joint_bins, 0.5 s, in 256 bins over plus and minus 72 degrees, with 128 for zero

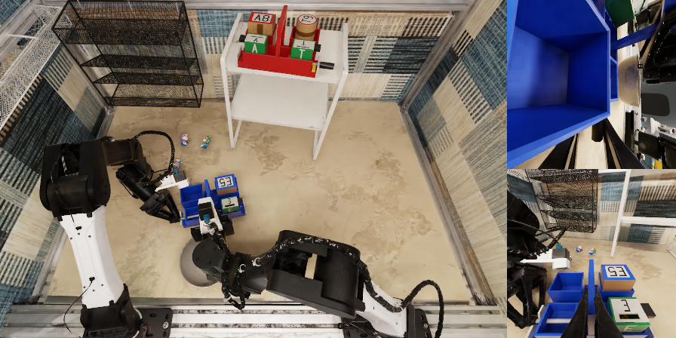R joints 74 131 62 62 61 7, 280 125 98, 97 21 -8, 21 -98 0, 8. L joints 7 136 87 -88 37 86, 272 239 23, -51 -67 -53, -61 -15 78, 28. Camera -2 0 744, 52 1 -86, 0 -100 -1

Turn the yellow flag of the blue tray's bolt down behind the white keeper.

129 128 127 128 127 128 0 138 109 126 128 120 139 79
